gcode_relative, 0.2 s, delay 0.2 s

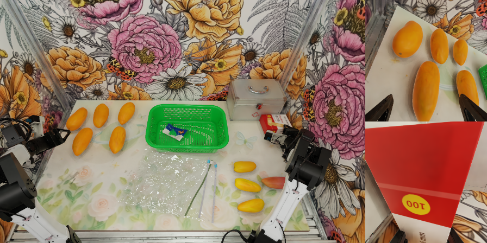R 527 -574 37, 94 -12 -33, 32 -5 94, 45. L 438 470 122, 80 -27 -53, 2 -87 49, 89. Camera -136 -47 878, 65 -2 -76, -1 -100 1

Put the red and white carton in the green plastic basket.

T1 G91 G1 X0.3 Y-0.4 Z-0.1 A0.1 B0.0 C-0.1 S38.1
T2 G91 G1 X0.0 Y0.0 Z0.0 A0.0 B0.0 C0.0 S88.5
